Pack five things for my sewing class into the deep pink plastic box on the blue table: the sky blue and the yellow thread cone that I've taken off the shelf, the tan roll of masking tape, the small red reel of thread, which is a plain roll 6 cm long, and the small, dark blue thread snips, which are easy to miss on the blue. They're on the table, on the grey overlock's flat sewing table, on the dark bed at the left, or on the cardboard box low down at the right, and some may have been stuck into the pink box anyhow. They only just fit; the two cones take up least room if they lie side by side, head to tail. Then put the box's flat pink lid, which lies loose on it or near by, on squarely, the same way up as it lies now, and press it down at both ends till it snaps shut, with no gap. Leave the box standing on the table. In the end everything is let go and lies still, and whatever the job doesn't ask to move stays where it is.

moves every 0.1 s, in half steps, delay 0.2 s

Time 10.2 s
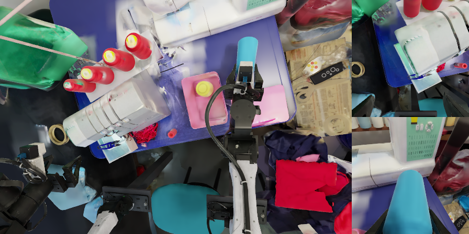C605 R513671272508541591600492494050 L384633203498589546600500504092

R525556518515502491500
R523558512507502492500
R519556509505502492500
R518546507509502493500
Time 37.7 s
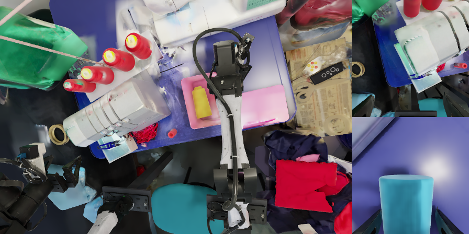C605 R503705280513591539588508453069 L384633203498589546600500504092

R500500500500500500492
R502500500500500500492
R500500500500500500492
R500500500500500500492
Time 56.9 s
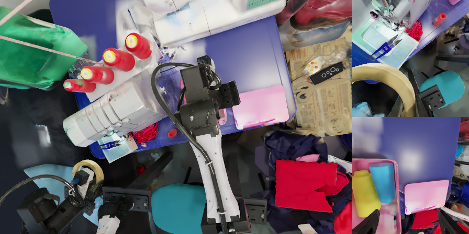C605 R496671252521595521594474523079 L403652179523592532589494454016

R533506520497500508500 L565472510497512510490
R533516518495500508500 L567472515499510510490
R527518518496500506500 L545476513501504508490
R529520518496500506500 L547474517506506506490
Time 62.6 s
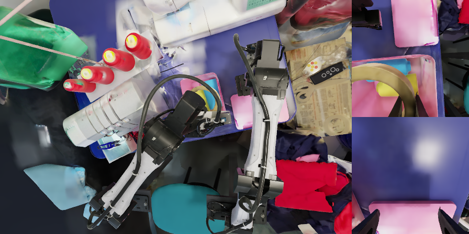C605 R521696260500600504598500522079 L483674234537593510516505401016

R506562474494500502500 L492548497486498501490
R511534463 L495562490483500507490
R513512451 L499564486483502509490
R500500500 L500500500500500500490
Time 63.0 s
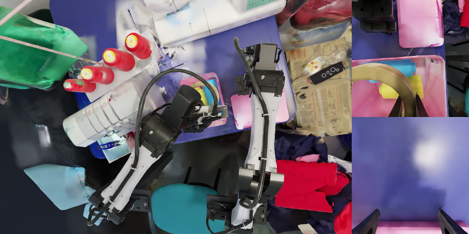C605 R521707260499600504597500522079 L482678237539592509518502402016

R500500500500500500500 L500500500500500500490
R499502516 L500488500
R500506502 L500486500
R498508494 L500486500
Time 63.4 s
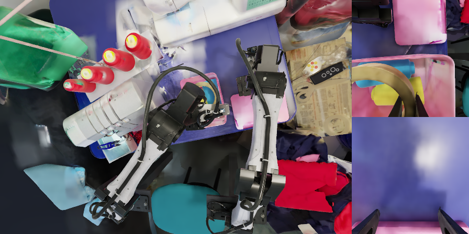C605 R522706260499600506598500522079 L482683237537593506518499402016

R498508494 L500486498
R498508494 L500488498
R500508494 L500488498
R501510482494500500500 L498496496500500500490
R502510470492502499500 L498502494498500502490
R505508460492502499500 L499508492496500502490
R505504454492500499500 L499516492494500502490
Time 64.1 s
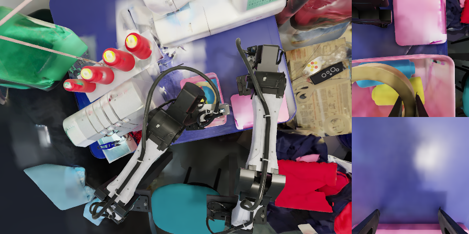C605 R522707260499600506598500522079 L483682237537593506518499402016

R506504446490500499500 L499522492494500504490
R510504445492500499500 L499528490492500503490
R509504457494502500500 L499528490492500503490
R511504459494502500500 L499534490492500503490
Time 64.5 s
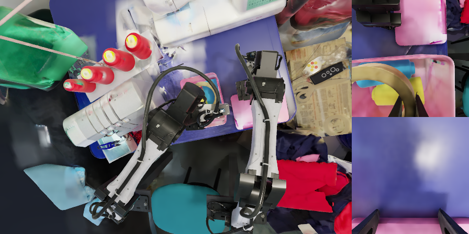C605 R522707256499600505597500523079 L483682237537593506518499402016

R511502461 L499538492492500503490
R513502457494502500500 L497540490492500503490
R510502465494500500500 L495542488490500505490
R510502469494500500500 L495540488490500505490
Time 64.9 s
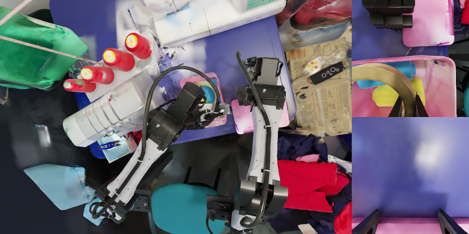C605 R523707251499600505597500522079 L483683237538592507518500402016

R510502469 L495536488492500505490
R510502465 L497540488492500505490
R510502465 L497542490492500505490
R510502469 L495544488492500505490
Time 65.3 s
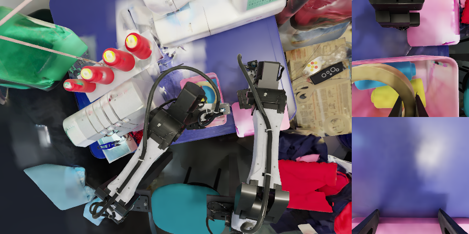C605 R523707248499600504597500523079 L483684237538592506518500402016

R508502474 L495544488490500505490
R507502478 L493542483489500507490
R505502480 L491542483489500507490
R505502480 L491542483489500507490
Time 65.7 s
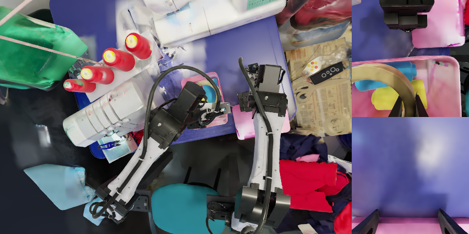C605 R524707247499600504597500523079 L484684238539592507517500402016

R505502484 L491542483489500507490
R505502490 L489540483489500509490
R503502492 L489540483489500509490
R502502494 L491540483489500509490
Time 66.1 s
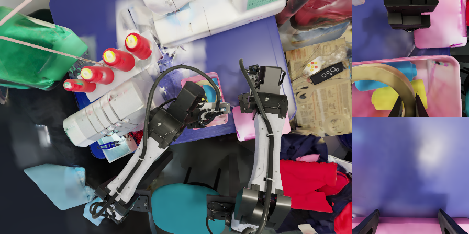C605 R524707245499600503597500523079 L484684238539592507517500402016

R502502496 L491540483489500509490
R502502496 L491538483489500509490
R502472500 L489536483489500509490
R500442502 L489534483489500509490
R501428514 L491532485489500509490
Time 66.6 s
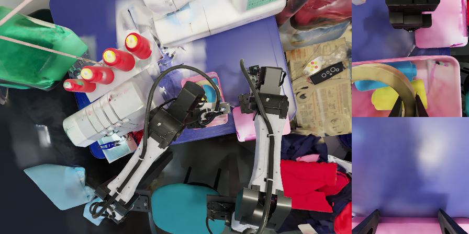C605 R524707245499600502597500523079 L484684238539592507517500402016

R502418522523498512495 L493526487491500507490
R501420508532494524495 L498504494
R497426488538490535492 L498490496
R489434483541486539492 L498486496
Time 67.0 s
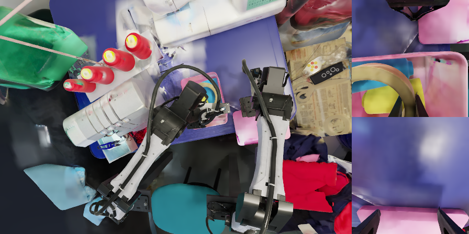C605 R525701240494600499598506521074 L483688236536593502517496402016

R475448478543482539492 L498482496
R470454476545478539492 L500480498
R466454476548478537495 L500476500
R464450475550476533500 L502474502
